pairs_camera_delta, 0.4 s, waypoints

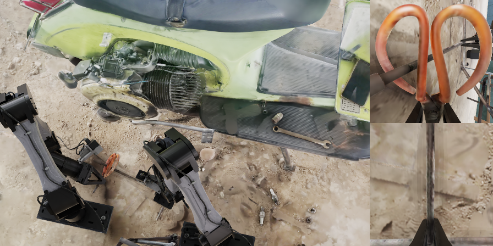R -74 233 1540, -29 21 93, 43 -84 32, 9. L -283 192 1543, 80 42 43, 46 3 -89, 26. Camera 1559, 0 -35 -94

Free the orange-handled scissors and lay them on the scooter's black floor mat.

R: position x=+0 y=-1 z=+0 rotation rx=+0.4 ry=+0.8 rz=+0.2 grip=-9 | L: position x=+4 y=+3 z=-11 rotation rx=-2.4 ry=+1.8 rz=-0.3 grip=-26
